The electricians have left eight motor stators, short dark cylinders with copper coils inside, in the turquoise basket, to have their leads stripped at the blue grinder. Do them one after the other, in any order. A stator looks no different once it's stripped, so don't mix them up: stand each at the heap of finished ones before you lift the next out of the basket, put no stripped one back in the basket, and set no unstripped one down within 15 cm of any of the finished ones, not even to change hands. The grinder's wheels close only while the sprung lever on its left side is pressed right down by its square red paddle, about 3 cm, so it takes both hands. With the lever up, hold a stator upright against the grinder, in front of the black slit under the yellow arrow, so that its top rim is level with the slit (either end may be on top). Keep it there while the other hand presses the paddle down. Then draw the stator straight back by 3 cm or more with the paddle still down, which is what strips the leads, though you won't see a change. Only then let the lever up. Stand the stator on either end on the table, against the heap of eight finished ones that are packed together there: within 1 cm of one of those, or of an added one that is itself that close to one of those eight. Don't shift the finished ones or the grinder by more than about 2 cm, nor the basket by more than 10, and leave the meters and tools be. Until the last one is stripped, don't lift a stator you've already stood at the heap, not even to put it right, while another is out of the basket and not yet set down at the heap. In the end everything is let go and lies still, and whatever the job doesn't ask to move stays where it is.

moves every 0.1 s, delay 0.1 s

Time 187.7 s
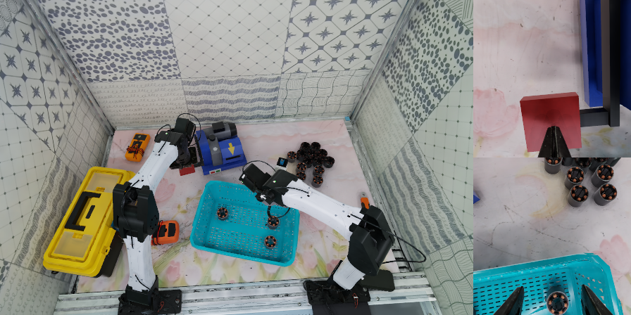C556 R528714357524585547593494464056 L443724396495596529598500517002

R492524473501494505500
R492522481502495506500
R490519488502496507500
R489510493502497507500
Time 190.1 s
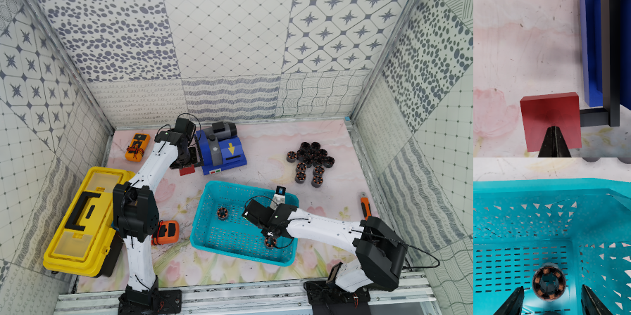C556 R527732343515586549596498473056 L443724396495596529598500517002

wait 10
R500510501502500500500
R500518501
R501525501503500499500
R504523499502500497500
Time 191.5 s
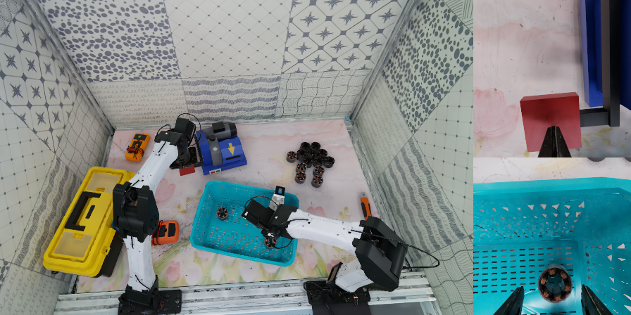C556 R526733343513585550596501474056 L443724396495596529598500517002

R504522500502500497500
R504520501501501497500
R506521501501501496500
R507521500500501496500
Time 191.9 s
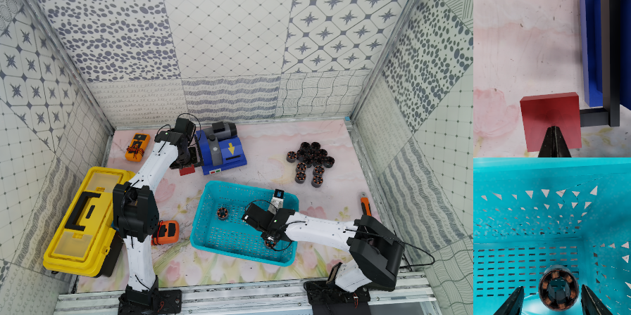C556 R525737343511585551597503474056 L443724396495596529598500517002

R508520500500501496500
R508519499500501496500
R506521499499501496500
R506522498499501497500
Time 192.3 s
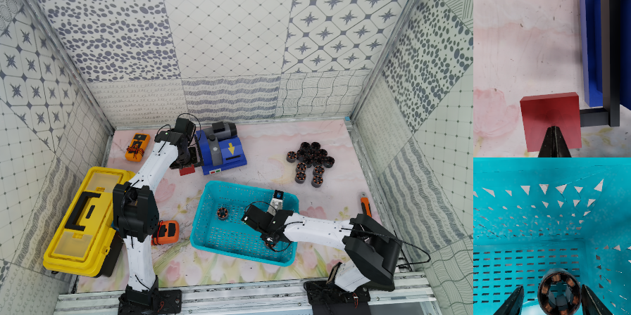C556 R525739344512584553596502474056 L443724396495596529598500517002

R505520498499500497500
R505514498
R505511498
R505511497
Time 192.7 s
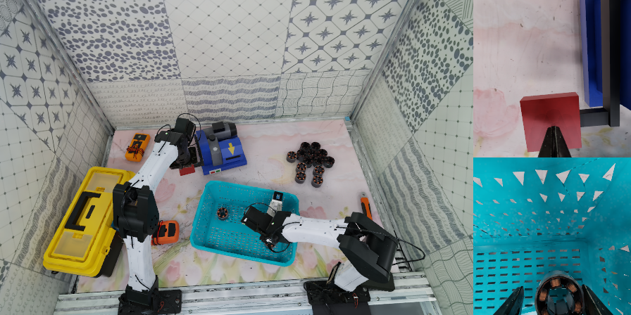C556 R525742344513584553596502474056 L443724396495596529598500517002

R506511497498500497500
R505509497498500497500
R505506498
R504503499
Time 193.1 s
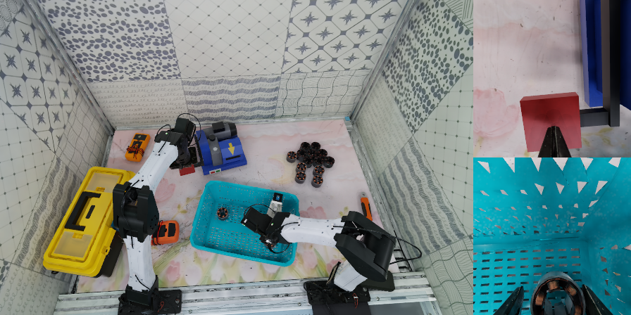C556 R526744344514584552596501474056 L443724396495596529598500517002

R503502499
R503501499
R502500499
R502500500
hold
R501500500500500500477
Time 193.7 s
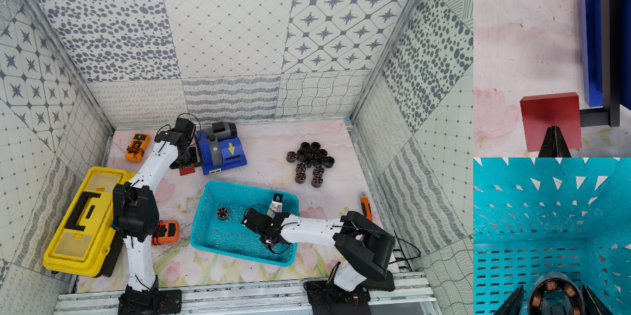C556 R526744344514584552596500474056 L443724396495596529598500517002

R500500500500500500477
R500500500500500500487
R499500500500500501492
R499500500500500501491
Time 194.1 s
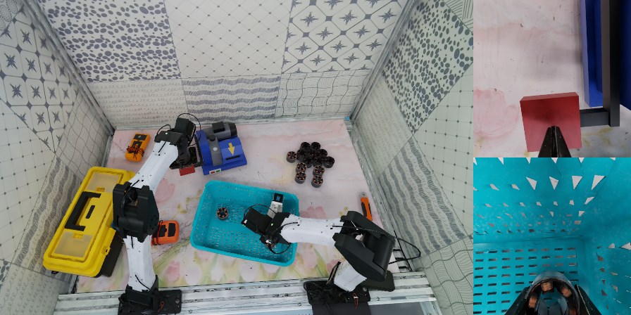C556 R527745343515584552596499474042 L443724396495596529598500517002

R499500500500500501491
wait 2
R499492500
R499483500
R499470500
R498456501
R493446507502498501490
R492445509502496501490
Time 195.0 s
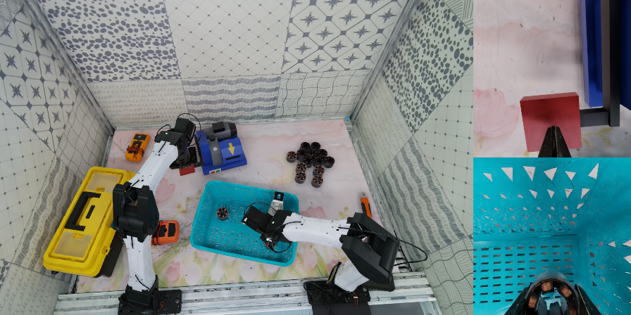C556 R526739343515585550597499474042 L443724396495596529598500517002

R491449511501494499490
R491452511500492498490
R489452513499491498490
R487452514499491498490
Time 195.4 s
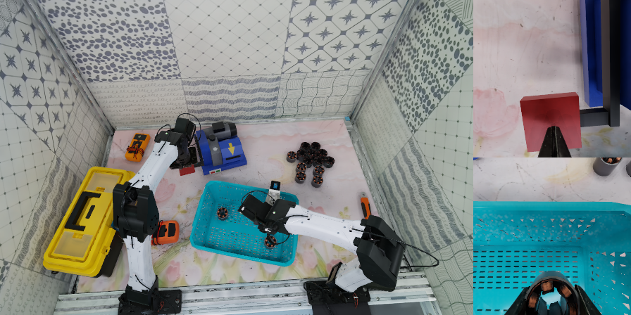C556 R522725346511585551598500480042 L443724396495596529598500517002

R486454516499490498490
R486458516499490497490
R486464520498490497490
R485467523498490497490
